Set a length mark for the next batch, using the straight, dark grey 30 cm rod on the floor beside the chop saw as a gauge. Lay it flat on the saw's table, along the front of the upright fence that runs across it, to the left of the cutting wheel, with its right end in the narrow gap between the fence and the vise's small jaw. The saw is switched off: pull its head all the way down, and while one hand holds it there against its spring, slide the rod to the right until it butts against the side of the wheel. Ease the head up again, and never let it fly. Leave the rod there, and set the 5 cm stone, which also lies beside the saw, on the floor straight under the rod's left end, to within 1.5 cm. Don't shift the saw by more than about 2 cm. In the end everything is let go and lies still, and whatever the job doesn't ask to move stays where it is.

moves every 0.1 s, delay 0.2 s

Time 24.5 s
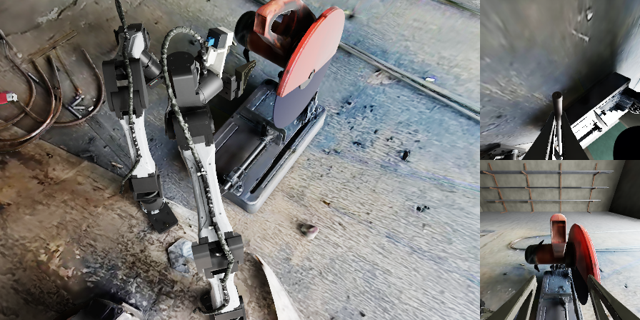C559 R502663417562510578579499438070 L445766479548588504578455544010

R498504506 L507472523517476484491
R499503504 L506473526518477485491
R500501502 L507475526519479485491
L508476527519480486491
L511480525519485487491
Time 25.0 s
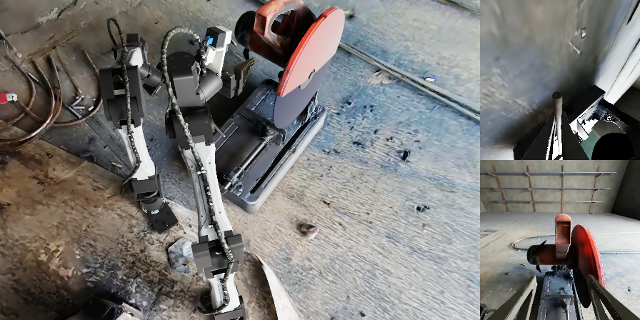C559 R501663419560509580580499440070 L448769481555580525557443559010

L513480523519489489491
L513478522518493491491
L511472520516496492491
L510469520516497493491
L509469518516498494491
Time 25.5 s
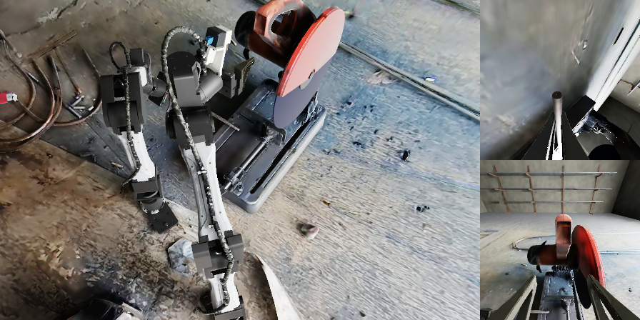C559 R501663419559509580580499440070 L451776482555574539543435562010

L510472515515499494491
L510474514514499495491
L508475515514499496491
L507476514513499497491
L506476514513500498491
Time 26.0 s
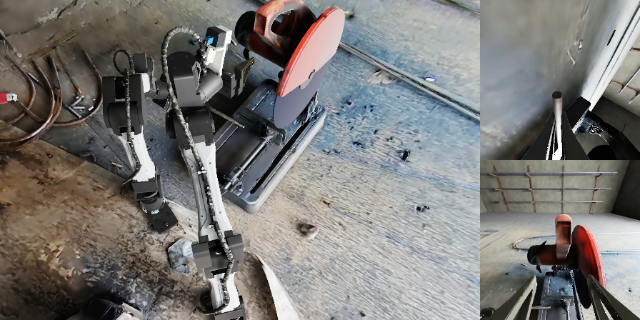C559 R501663419559509580580499440070 L454777483557569544537430561010

L504475514513500499491
L502474514512500500491
L501474514512500500491
L500474514511501501491
L499474513511501501491
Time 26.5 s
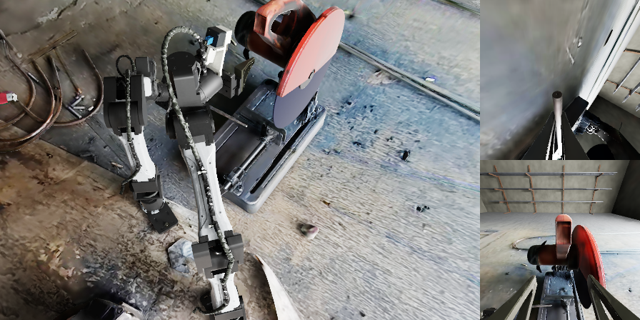C559 R501663419559509580580499440070 L455778483559566547534427560010

L499474513511501501491
L499475513510500501491
L500479511508500500491
L500486508505500500491
L500493505
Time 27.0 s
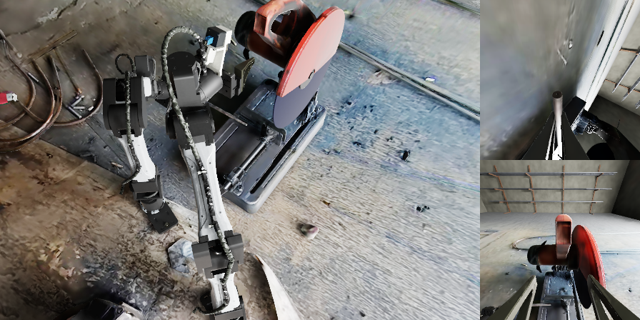C559 R501663419559509580580499440070 L455773485558563551536424554010

L501497503
L501498501
hold
hold
hold
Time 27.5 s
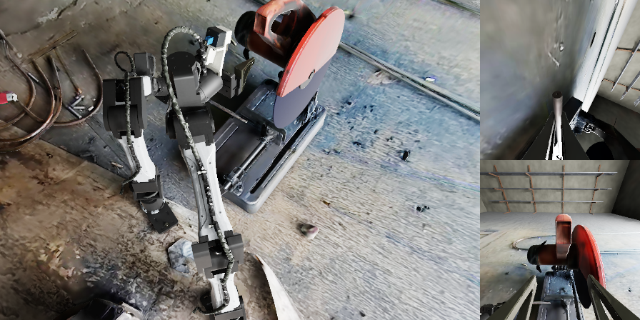C559 R501663419559509580580498440070 L455771487558562553536422552010

hold
R507492509504500497500 L509502497
R515483517508500493500 L518504495
R521475525512500491500 L525506492
R521471530515500489500 L526509489499497499491
R516471530515498489500 L521510485498496500491
R514469528515497490500 L518508484498495500491
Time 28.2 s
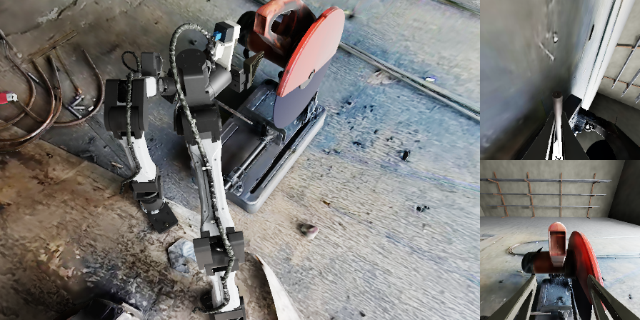C559 R509660424562501578578498438070 L463771485560561552537422550010

R511469522513497492492 L517505484499496500491
R510468518512497494492 L517504484499496500491
R509471515510497495489 L517506483499496500491
R509476516509497495493 L517507483499497500491
R505483511506498496492 L517507483499497500491
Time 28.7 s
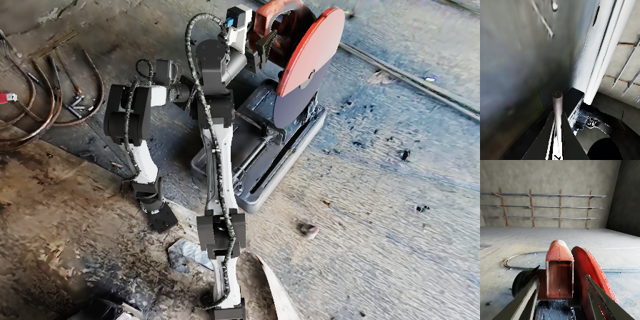C559 R515655435561488578578498438059 L473771478560562551537422550010

R500489507504498497495 L517506484
R496491503503498498500 L513508488499497501491
R496488500504498498500 L509509491499496501491
R496488499504498498460 L501509497500496501490
R496489499503498498460 L497509498500496501491
